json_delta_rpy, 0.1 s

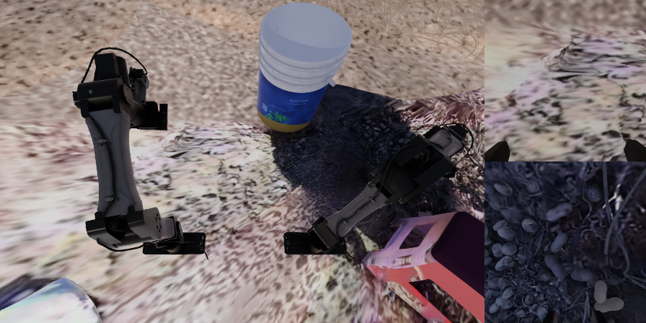R 241 -570 42, 12 -14 -98, -93 34 -16, 29. L 272 270 284, 45 -1 -89, 1 -100 1, 92. Camera -162 15 859, 47 -1 -88, 0 -100 1

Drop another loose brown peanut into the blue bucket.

{"right": {"position": {"x": 0.4, "y": 0.0, "z": 0.1}}}
